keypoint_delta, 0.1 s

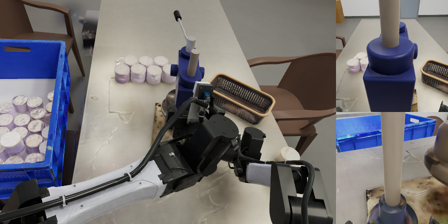R 168 702 478, -93 13 35, 36 2 93, 66. L 111 460 429, -2 13 99, 100 0 2, 88. Camera 786, 8 75 65, 99 -11 0

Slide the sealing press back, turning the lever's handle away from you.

done
